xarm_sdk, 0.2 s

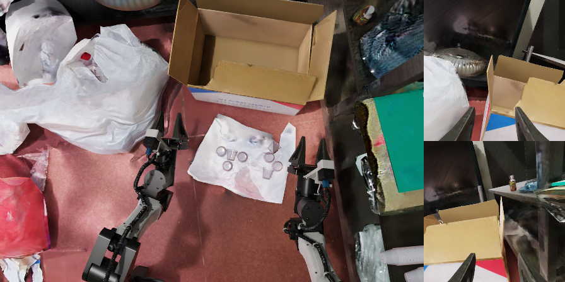R 538 -174 346, 99 6 9, 8 -97 -21, 49. L 541 217 331, 99 7 10, 5 -97 23, 50. Camera 444 4 1302, 5 9 -99, 18 -98 -8
right.set_servo_cartesian([537.6, -174.3, 345.6, -66.5, -76.7, -109.3])
right.set_gripper_position(446)
left.set_servo_cartesian([541.3, 216.9, 330.6, 67.5, -75.6, 116.1])
left.set_gripper_position(450)

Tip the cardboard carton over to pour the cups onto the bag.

right.set_servo_cartesian([539.9, -175.8, 346.6, -65.5, -76.4, -110.7])
right.set_gripper_position(452)
left.set_servo_cartesian([542.0, 216.2, 335.5, 63.9, -75.2, 119.6])
left.set_gripper_position(454)
